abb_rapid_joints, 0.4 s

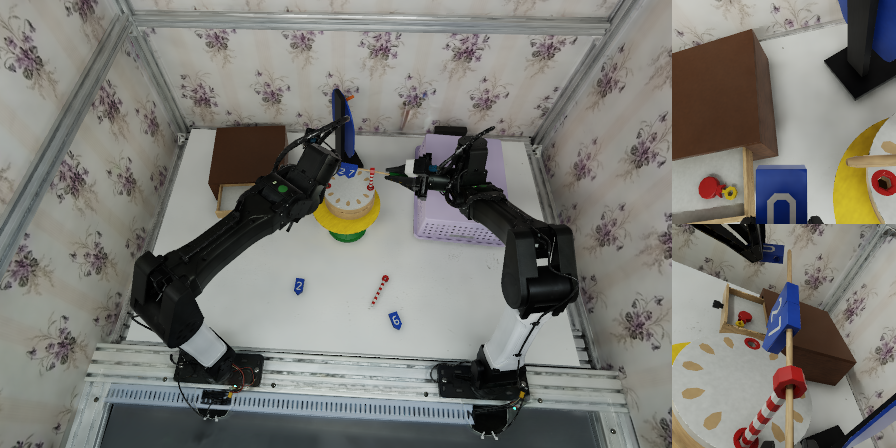R joints 8 109 71 14 -70 -48, 423 -79 224, 18 98 -13, 89 -10 45, 11. L joints -37 92 84 -41 -36 -15, 392 131 250, 78 15 -61, -2 -96 -26, 21. Camera -140 16 950, 50 3 -86, 5 -100 -1
T_ROB_R: MoveAbsJ [8.1,108.5,70.9,13.6,-69.8,-48.5], vmax, fine, tool0;
T_ROB_R: g_MoveTo 10.9;
T_ROB_L: MoveAbsJ [-36.6,92.1,83.6,-40.7,-35.8,-14.9], vmax, fine, tool0;
T_ROB_L: g_MoveTo 21.4;

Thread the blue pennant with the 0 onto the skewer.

T_ROB_R: g_MoveTo 0.0;
T_ROB_L: MoveAbsJ [-37.4,92.6,85.8,-40.0,-37.8,-14.7], vmax, fine, tool0;
T_ROB_L: g_MoveTo 14.3;
